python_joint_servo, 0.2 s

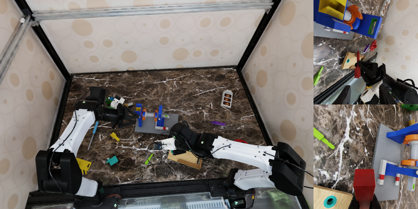R joints 56 75 43 -19 6 -46, 208 -30 107, 43 46 -78, 87 3 50, 11. L joints -9 87 67 -53 57 -31, 283 120 203, 4 -86 -52, 21 -50 84, 40. Camera -113 46 927, 54 -4 -84, -7 -100 0
right.servo_j([0.981, 1.313, 0.754, -0.331, 0.108, -0.796])
right.gripper.move(0.011)
left.servo_j([-0.154, 1.516, 1.176, -0.919, 0.999, -0.548])
left.gripper.move(0.040)

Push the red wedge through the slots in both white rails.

right.servo_j([0.946, 1.144, 0.595, -0.071, 0.010, -0.431])
right.gripper.move(0.000)
left.servo_j([-0.263, 1.562, 1.249, -1.051, 1.046, -0.994])
left.gripper.move(0.044)
